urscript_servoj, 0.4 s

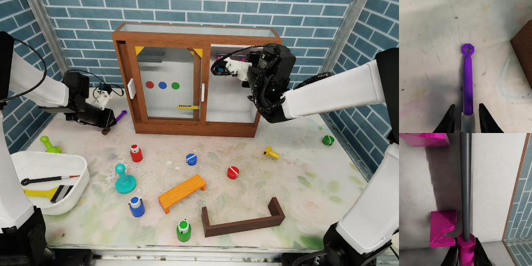R joints 23 98 54 48 23 -90, 487 -173 279, 100 -1 6, -6 -3 100, 18. L joints 5 114 61 1 12 15, 469 311 29, 62 -16 -77, -25 -97 0, 31. Camera -118 -12 522, 74 -2 -68, 1 -100 3
servoj([0.3930, 1.7080, 0.9339, 0.8415, 0.4001, -1.5684]) # right
rq_move(206) # right
servoj([0.0931, 1.9885, 1.0689, 0.0179, 0.2153, 0.2650]) # left
rq_move(171) # left

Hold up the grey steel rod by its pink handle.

servoj([0.3929, 1.7097, 0.9375, 0.8901, 0.4000, -1.5662]) # right
rq_move(213) # right
servoj([0.0708, 2.0158, 1.3566, -0.4294, 0.1527, 0.2752]) # left
